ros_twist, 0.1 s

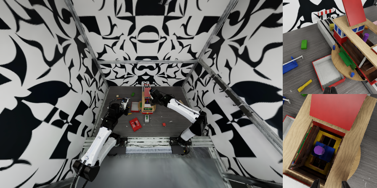R 330 -35 223, 52 24 -82, 39 -92 -2, 25. L 260 192 259, 79 -43 -43, -48 -88 -1, 0. Camera -116 79 904, 62 -1 -78, -1 -100 1

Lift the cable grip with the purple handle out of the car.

right_twist: {linear: {x: 0.056, y: 0.093, z: 0.012}, angular: {x: 0.02, y: 0.01, z: -0.02}}
right_gripper: {position: 0.025}
left_twist: {linear: {x: -0.059, y: 0.126, z: -0.005}, angular: {x: -0.03, y: -0.07, z: 0.00}}
left_gripper: {position: 0.000}
